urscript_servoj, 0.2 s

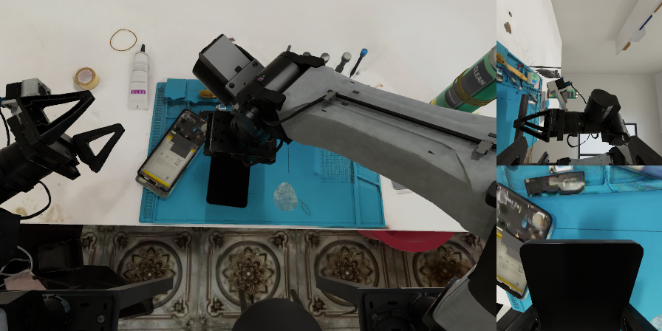R joints 45 114 83 -46 -9 50, 278 10 66, 5 28 -96, -6 -96 -28, 68. L joints 4 73 11 61 58 -90, 283 187 195, 58 -81 0, 1 0 100, 93. Camera 93 -18 587, 29 0 -96, -1 -100 0
servoj([0.7897, 1.9863, 1.4494, -0.8006, -0.1601, 0.8766]) # right
rq_move(72) # right
servoj([0.0693, 1.2704, 0.1872, 1.0731, 1.0143, -1.5781]) # left
rq_move(3) # left

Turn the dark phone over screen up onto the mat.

servoj([0.8491, 2.1370, 1.6235, -1.0231, -0.0263, 0.9540]) # right
rq_move(104) # right
servoj([0.0713, 1.2809, 0.1853, 1.0873, 1.0213, -1.5838]) # left
rq_move(1) # left
